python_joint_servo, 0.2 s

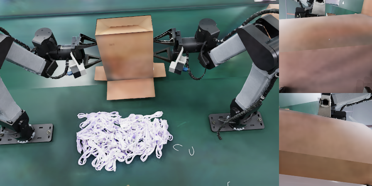R joints 26 101 31 66 -64 -94, 256 -108 162, 1 100 -3, -2 3 100, 86. L joints -25 105 32 68 65 87, 265 109 146, 0 -100 -4, -13 3 -99, 85. Camera -235 -30 809, 43 -1 -90, -6 -100 -2
right.servo_j([0.453, 1.754, 0.538, 1.155, -1.108, -1.642])
right.gripper.move(0.086)
left.servo_j([-0.435, 1.835, 0.563, 1.193, 1.135, 1.513])
left.gripper.move(0.085)

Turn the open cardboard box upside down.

right.servo_j([0.432, 1.817, 0.522, 1.249, -1.131, -1.629])
right.gripper.move(0.085)
left.servo_j([-0.422, 1.855, 0.552, 1.260, 1.164, 1.507])
left.gripper.move(0.086)
